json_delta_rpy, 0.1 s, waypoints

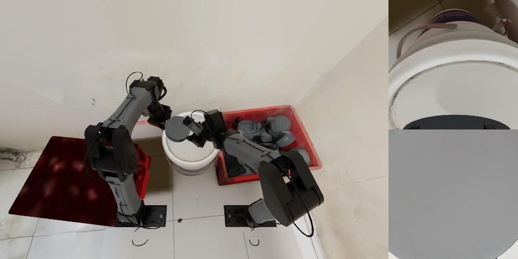R 348 22 79, 33 66 -68, 89 -45 0, 51. L 395 146 97, -3 -16 -99, 92 -40 4, 51. Camera 52 5 728, 44 0 -90, 0 -100 0

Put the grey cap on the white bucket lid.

{"right": {"position": {"x": -2.2, "y": -33.7, "z": -24.7}, "rotation": {"roll": 0.2, "pitch": 0.8, "yaw": 2.0}}, "left": {"position": {"x": -4.8, "y": -56.9, "z": -35.2}, "rotation": {"roll": -5.0, "pitch": 4.8, "yaw": -1.4}, "grip": 0.54}}
